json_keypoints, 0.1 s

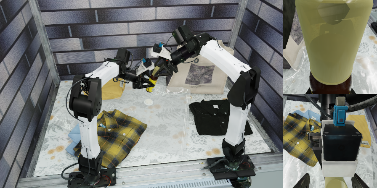R 314 -9 330, 16 75 -64, 98 -8 15, 59. L 334 8 247, 1 -89 -45, -99 7 -16, 37. Camera -498 152 874, 76 -9 -64, -11 -99 0
{"right": {"points": [294.6, -99.7, 406.8, 275.1, -6.1, 324.3, 352.5, -12.2, 336.5]}, "left": {"points": [333.3, 115.1, 301.4, 306.2, 10.1, 242.5, 362.6, 6.2, 251.4]}}

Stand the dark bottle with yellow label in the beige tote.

{"right": {"points": [296.2, -99.8, 407.9, 277.8, -6.1, 325.4, 354.7, -12.7, 337.7]}, "left": {"points": [330.0, 116.7, 306.3, 319.9, 9.6, 252.1, 339.6, 8.0, 255.4]}}
